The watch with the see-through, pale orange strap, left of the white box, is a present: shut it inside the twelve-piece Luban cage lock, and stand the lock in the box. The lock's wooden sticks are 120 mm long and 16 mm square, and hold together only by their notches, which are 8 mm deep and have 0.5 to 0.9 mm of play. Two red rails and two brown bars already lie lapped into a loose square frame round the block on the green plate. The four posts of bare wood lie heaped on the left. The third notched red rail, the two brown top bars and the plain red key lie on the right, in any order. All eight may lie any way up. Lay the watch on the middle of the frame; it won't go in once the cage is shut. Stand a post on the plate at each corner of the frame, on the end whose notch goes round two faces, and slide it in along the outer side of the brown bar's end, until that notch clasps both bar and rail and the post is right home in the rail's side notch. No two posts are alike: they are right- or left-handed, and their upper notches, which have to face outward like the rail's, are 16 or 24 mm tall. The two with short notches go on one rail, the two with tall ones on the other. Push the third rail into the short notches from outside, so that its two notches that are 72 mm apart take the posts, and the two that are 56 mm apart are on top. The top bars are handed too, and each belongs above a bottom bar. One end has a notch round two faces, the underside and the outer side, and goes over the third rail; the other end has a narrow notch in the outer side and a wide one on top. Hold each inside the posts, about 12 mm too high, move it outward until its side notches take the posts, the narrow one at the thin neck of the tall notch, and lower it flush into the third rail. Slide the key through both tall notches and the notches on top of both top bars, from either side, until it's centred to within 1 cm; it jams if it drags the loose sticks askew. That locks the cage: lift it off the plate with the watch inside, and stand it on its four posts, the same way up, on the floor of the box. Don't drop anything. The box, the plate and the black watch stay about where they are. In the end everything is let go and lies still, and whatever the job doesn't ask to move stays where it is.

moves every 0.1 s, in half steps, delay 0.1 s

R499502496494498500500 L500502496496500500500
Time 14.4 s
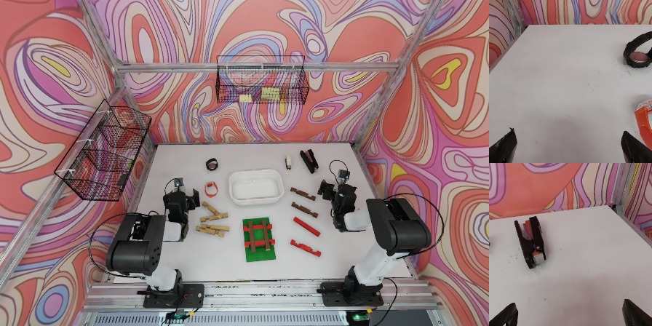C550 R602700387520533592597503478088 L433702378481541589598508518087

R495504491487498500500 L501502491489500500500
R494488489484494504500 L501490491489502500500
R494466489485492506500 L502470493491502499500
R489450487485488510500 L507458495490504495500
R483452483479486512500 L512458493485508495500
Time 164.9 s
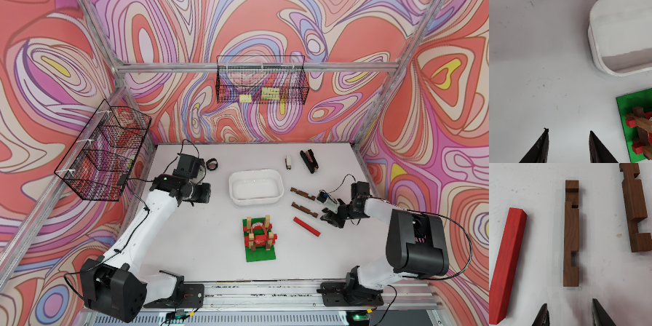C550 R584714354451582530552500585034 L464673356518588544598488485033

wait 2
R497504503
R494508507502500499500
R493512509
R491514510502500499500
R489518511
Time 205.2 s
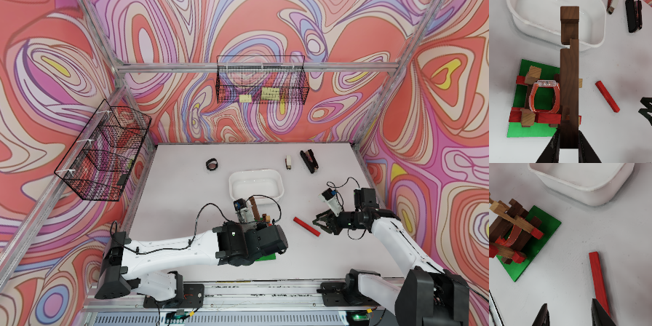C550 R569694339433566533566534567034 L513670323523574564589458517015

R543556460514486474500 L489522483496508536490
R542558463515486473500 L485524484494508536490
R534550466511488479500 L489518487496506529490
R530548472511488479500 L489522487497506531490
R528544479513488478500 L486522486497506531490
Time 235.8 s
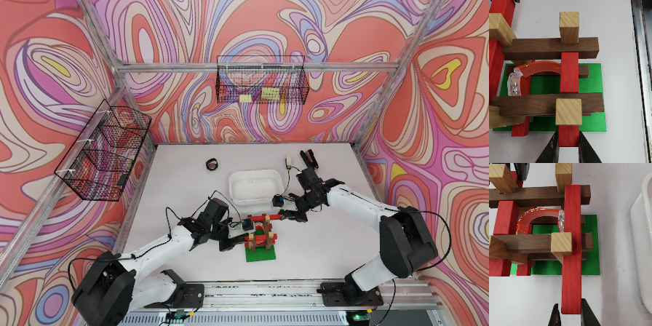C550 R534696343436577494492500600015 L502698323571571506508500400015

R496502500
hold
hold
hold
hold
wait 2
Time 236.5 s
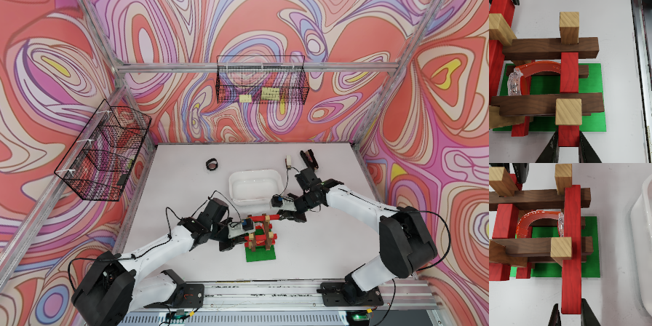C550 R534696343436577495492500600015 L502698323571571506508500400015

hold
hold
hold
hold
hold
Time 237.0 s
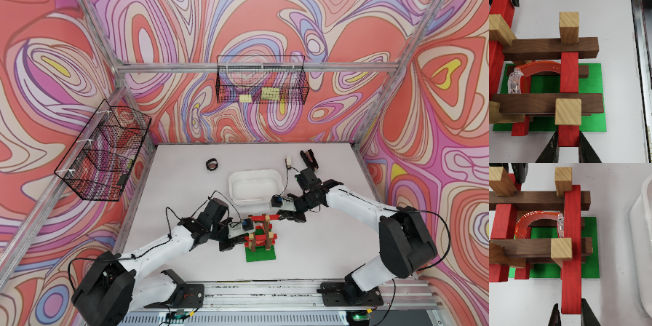C550 R533696343436577495492500600015 L502698323571571506508500400015

R494500500
R486498503
R481498501
R480500503
R484500504
R482500503
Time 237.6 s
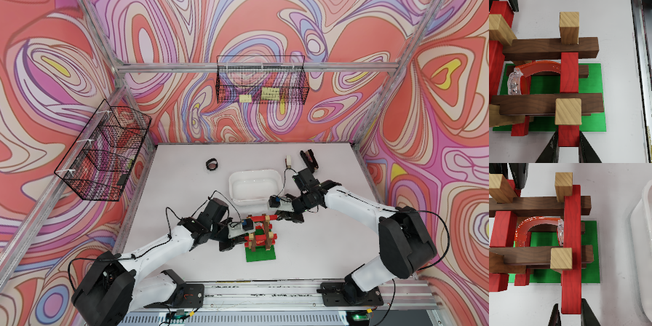C550 R531696343436577495492499600015 L502698323571571506508500400015

R482500503
R484500502
R486500503
R488500502499498498490
R490500502
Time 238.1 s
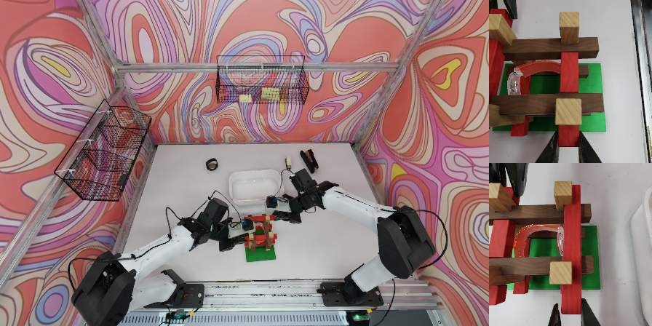C550 R529696343436576496492499600015 L502698323571571506508500400015

R491500504
R494500502
R494500502
R495498504
R495498504
hold
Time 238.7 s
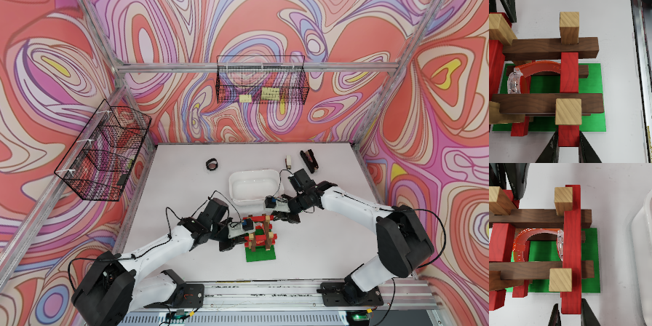C550 R528696343436576495491499600015 L502698323571571506508500400015

hold
hold
hold
hold
R501500502502500499514
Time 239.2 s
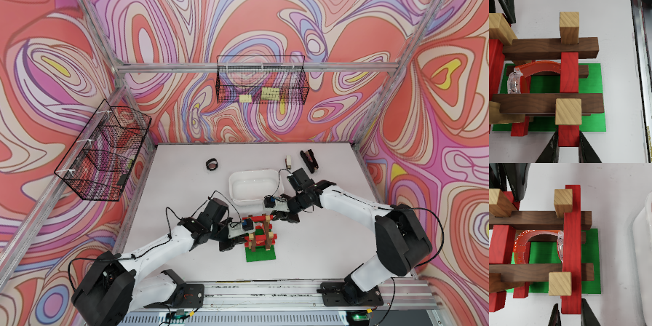C550 R527696343436577494491500600015 L502698323571571506508500400015

R501500502500500500514
R501500502501500502512
hold
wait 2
R516494496497500499500
R531486491495500498500
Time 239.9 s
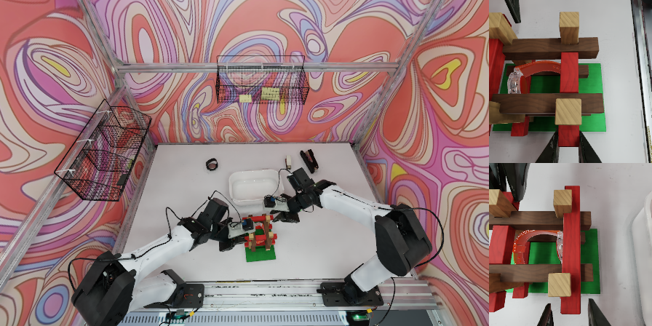C550 R527696343436577494491500600028 L502698323571571506508500400015

R544466492492506496500
R551444500491514499500
R555424503491526499500 L499498503504500500490
R558420500487536500500 L500496504507498502490
R557430492482544498500 L500494504511498502490
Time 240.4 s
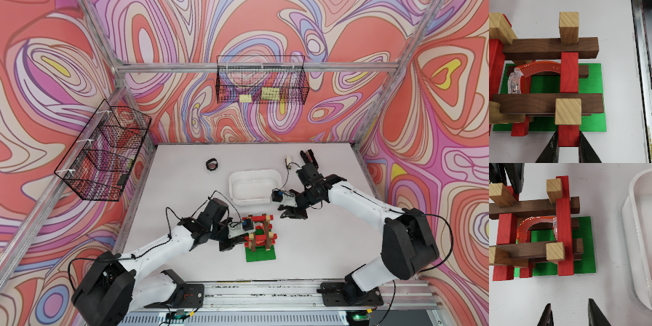C550 R535690345437578497500503600028 L502698323571571506508501400015

R556442490478550498500 L499492503513500501490
R554452490478552498500 L497494499513500501490
R554456495478554498500 L498494494511500500490
R550460496480554497500 L499490496509500501490
R546462498480554497500 L497486499506500500490
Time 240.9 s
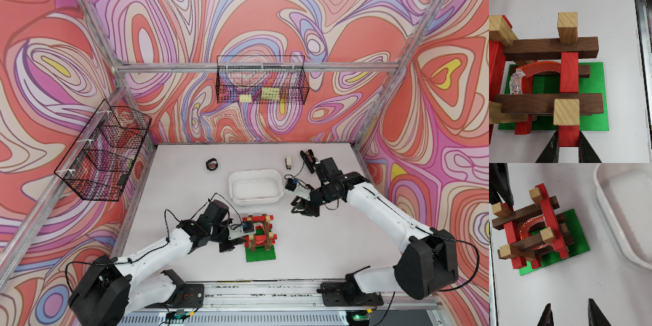C550 R545680345438578507529514595028 L501697323569571510508506401015

R545464496482556496500 L498480501
R545466496482556498500 L497476499
R544468496482558498500 L501464502
R542468497482558498500 L502454506506500498490
R540470498483558500500 L504456505505500496490
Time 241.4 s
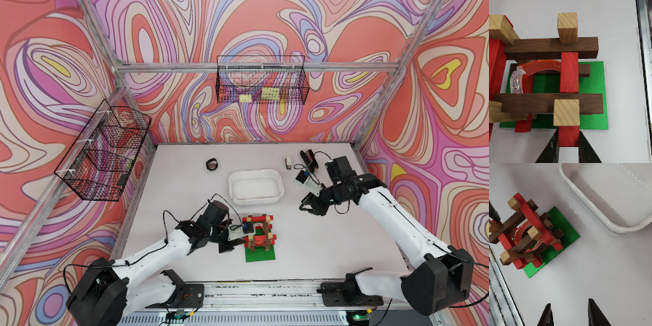C550 R552674344443581517557523579028 L501697322568572511509506401015

R542470497485558499500 L507460506506502493490
R542472497485558501500 L508462505508502493490
R542472497485558501500 L508462505508502493490
R539474496485560501500 L508464505508502493490
R539474496485560501500 L508464505508502493490
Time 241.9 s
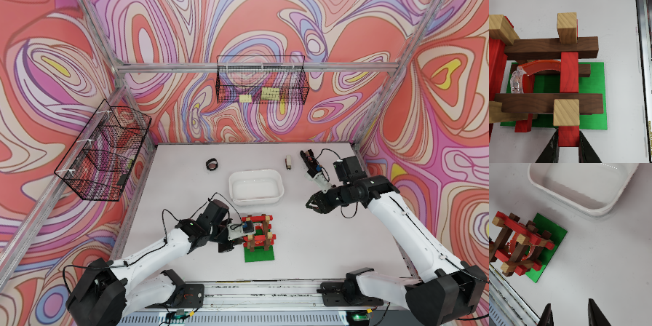C550 R558670343450583526579530554028 L500696322567573510509506401015

R540474493487558500500 L508466505508502493490
R542472493487558500500 L510476505506502493490
R542472493490554502500 L510486505504502494490
R540472493492548501500 L508492505502502495490
R536474493494540502500 L508494505
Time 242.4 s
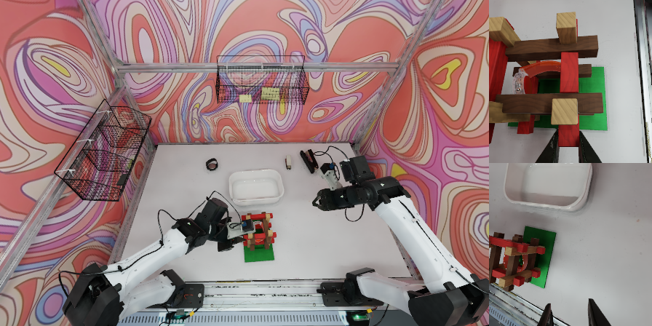C550 R564667342459585532591534524028 L500692322568572512509508401015

R526480495498528501500 L508494505
R523480498500522500500 L508494504
R522480500502518499500 L508494504
R522476502504518499500 L505496502
R522476502504516499500 L503498501
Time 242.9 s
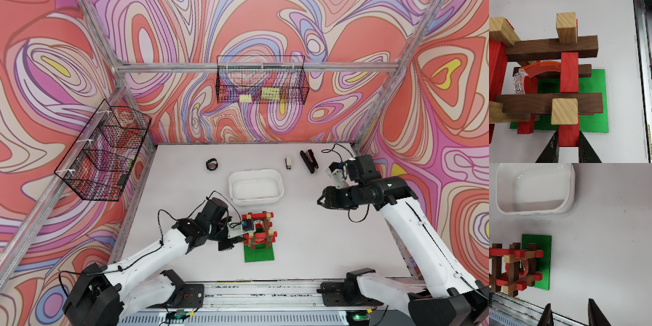C550 R567664342463586535593536510028 L501692323569571512509509401015

R520478501504514499500
R518482502504512499500
R513488501504508499500
R511490500504506499500
R511490500506506498500
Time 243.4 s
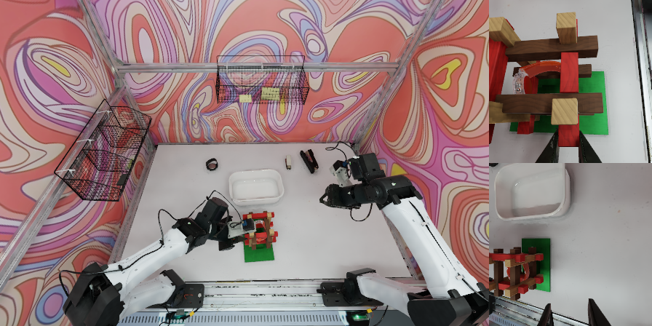C550 R569662342464586536593536506028 L502691323570570512508509401015

R509490501506506498500
R509490501506506498500
R509490501504504500500
R507492502
R503496501
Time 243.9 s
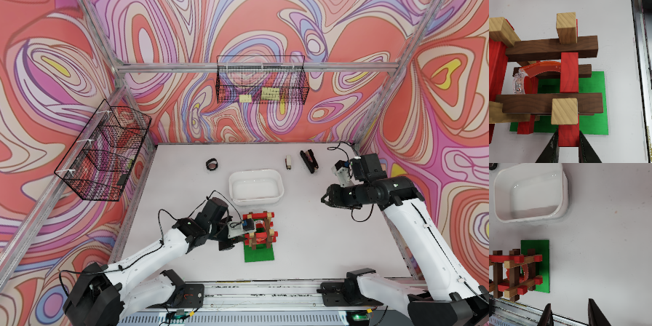C550 R570661342466586538593536503028 L502691323570570512508509401015

hold
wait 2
L495494498497500503490
L492484495495498504490
L492466495495502504490
L493452492
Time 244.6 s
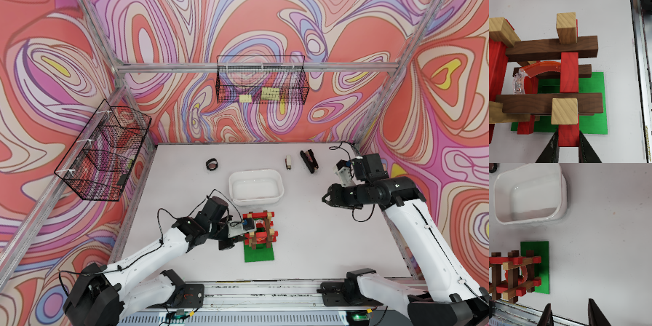C550 R570661342466586538593536503028 L502690323570571512508508401015

L493438509498504501490
L494430524500504500490
L493442545
L493460556499504503490
L492488535495504504490
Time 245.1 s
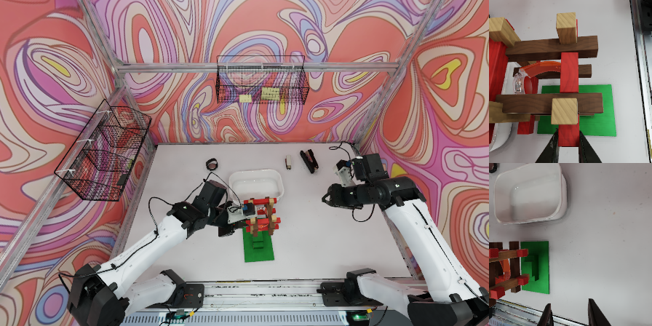C550 R570661342466586538593536503028 L503675330572569514508511401016

L489502538493504505490
L492506546493504505490
L493504567493504503490
L494504575
L493502571494504502490
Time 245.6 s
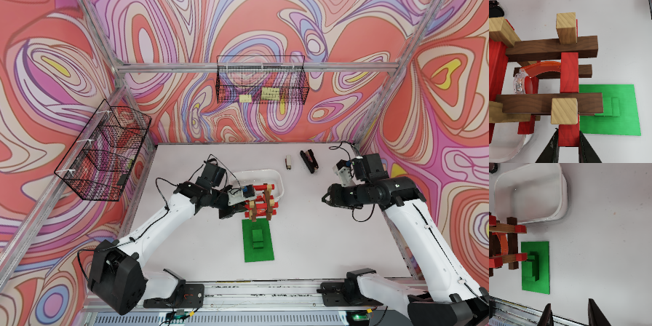C550 R570661342466586539593536504028 L502674345570570513509510401015

L495502566494504500490
L494502564494504500490
L494502564492504501490
L494504562492504501490
L494504558491504499490
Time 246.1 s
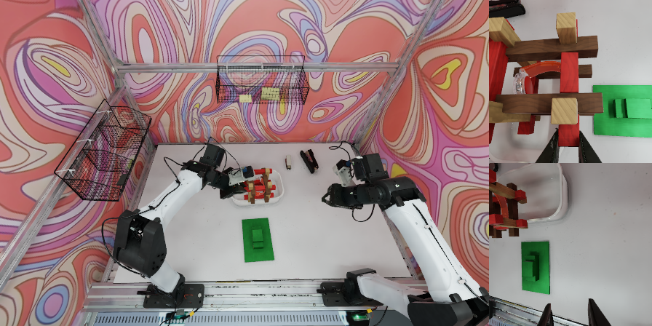C550 R570661342465586539593536504028 L501673363569571514509511401015

L495506549491504499490
L497506537491504499490
L498506522493504498490
L498514511491504499490
L496518508491502499490
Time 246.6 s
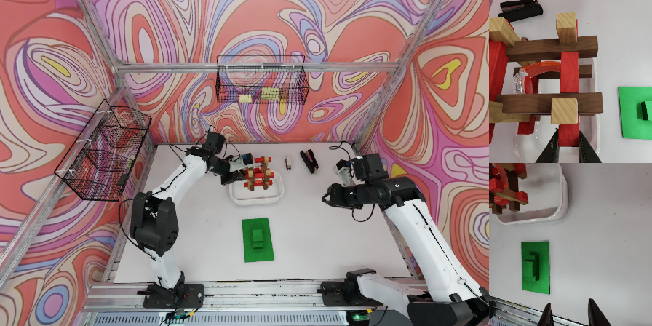C550 R570661342465586539593536504028 L501673376569571516509513401015

L498522507491502499490
L498522505490502497490
L496520501490502497490
L497518499492502496490
L498518494493502498490
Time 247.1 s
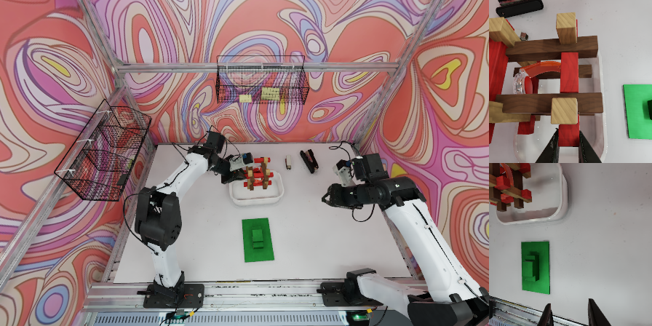C550 R570661342465586539593536504028 L501677379568572514509511401015

L500520494493502498490
L499520492491502499490
L498522490490502497490
L498518488490502497490
L498514488490502497490
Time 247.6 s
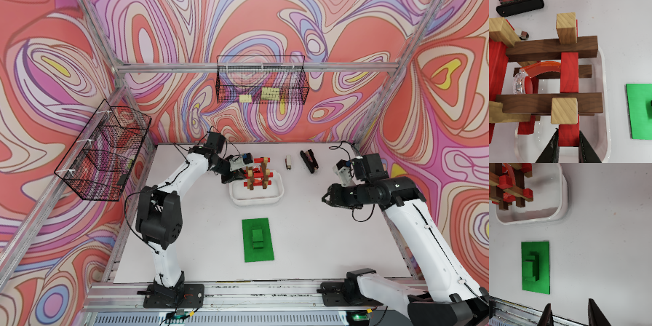C550 R570661342465586539593536504028 L501678380569571514509511401015

L497516486491502499490
L497516486491502499490
L497516486491500499490
L497516486491500499490
L498512488492500501490
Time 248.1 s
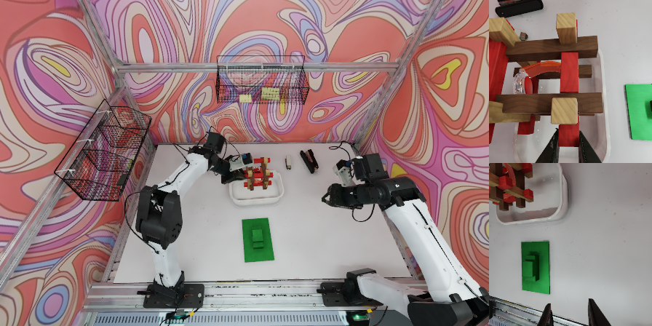C550 R570661342465585539593536504028 L501679379569571512508509401015

L500504494
hold
hold
hold
hold
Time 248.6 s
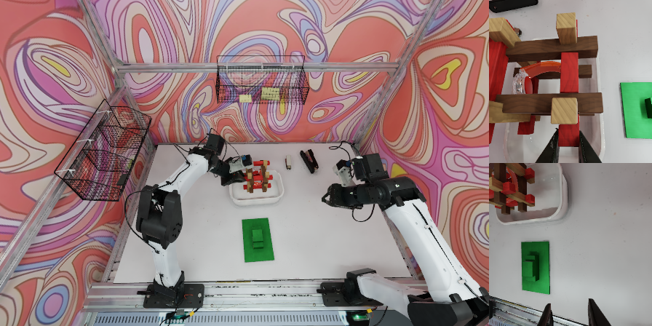C550 R570661342465585539593536504028 L501680378569572511508507401015

hold
L501496502
L501496502
L501496502
L501496502
L501496502
L502506506506500498490
L504518511507500495490
L504530509507500495490
L502544506
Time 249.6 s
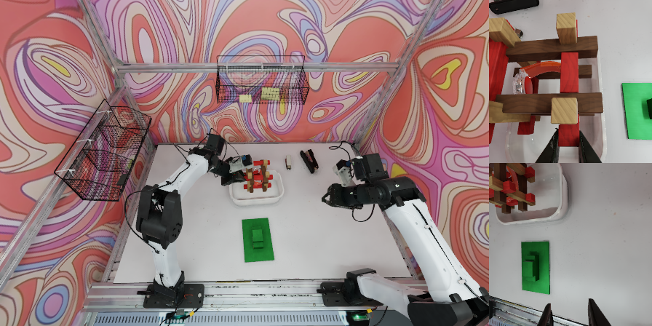C550 R570661342465585539593536504028 L501681379570571512508509401015

L499552503
L500552504
L500552504
L500552504
L500538504
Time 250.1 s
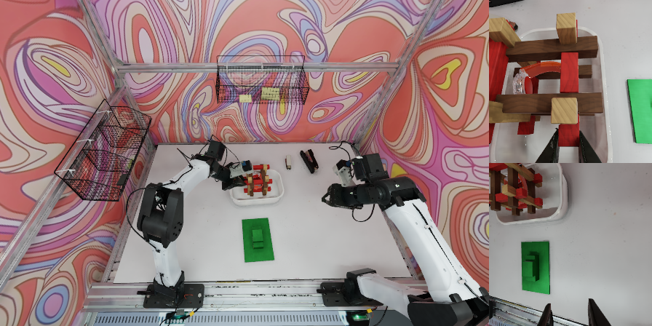C550 R570661342465585539593536504028 L501689379570570512508509401015

L499534503
L498532501
L497534499500500500490
L497534497
L497528497
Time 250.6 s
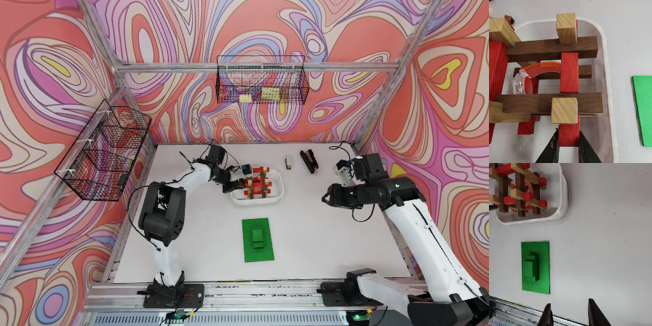C550 R570661342465585539593536504028 L501694379570570512508509401015

L497524497
L497524497
L497524497
L496528495
L495526493496498501490
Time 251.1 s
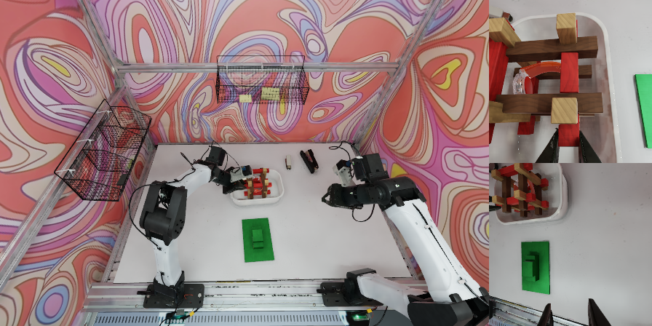C550 R570661342465585539593536504028 L501696379570570512508509401015

L496524495
L496520495
L496518495
L496518495
L496518495
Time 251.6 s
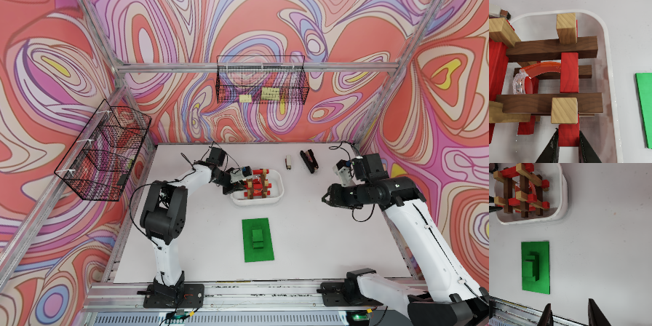C550 R570661342465586539593536504028 L501697379570570512508509401015

L496516495
L497508499
L498506501
L497504499
L497504499
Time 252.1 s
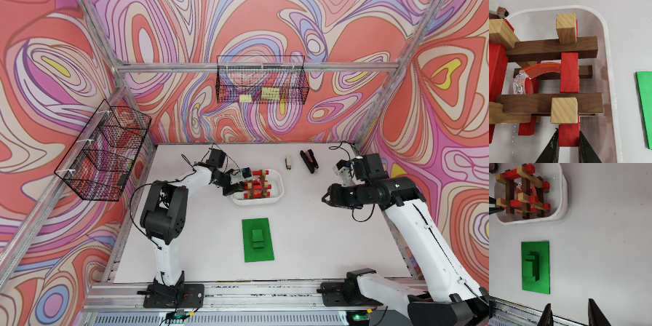C550 R570661342465586539593536504028 L501698379570570512508509401015

L497504499
L497504499
L497504499
L497504499
L497504499
L497504499
L497504499
L499504498498500501520
L499504498500500500520
L499504498500500500516
L499506496
L499504496
